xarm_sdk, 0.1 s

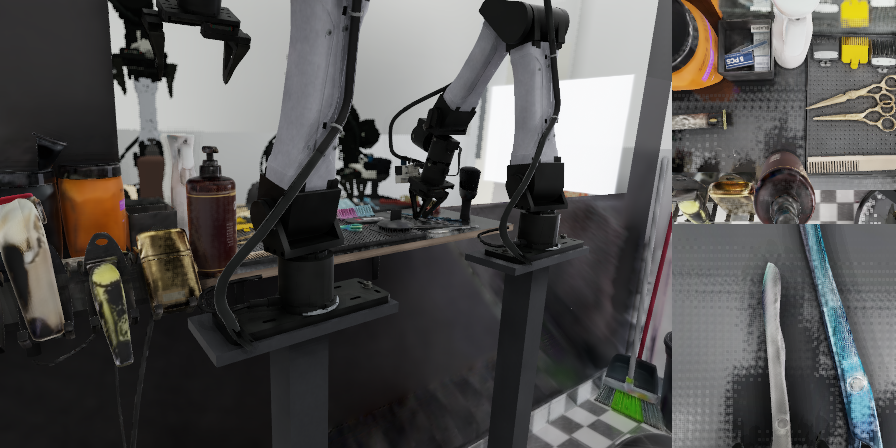R 333 -288 18, 30 3 -95, 6 -100 -1, 29. L 281 258 301, 48 -2 -88, -3 -100 0, 91. Camera -388 451 220, 81 -55 -22, -56 -83 1
right.set_servo_cartesian([332.8, -287.5, 18.0, -179.5, -17.8, 3.5])
right.set_gripper_position(268)
left.set_servo_cartesian([281.0, 258.3, 300.9, 179.8, -28.6, -1.6])
left.set_gripper_position(847)

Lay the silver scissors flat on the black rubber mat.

right.set_servo_cartesian([330.5, -287.2, 16.0, -179.4, -17.5, 3.4])
right.set_gripper_position(274)
left.set_gripper_position(850)
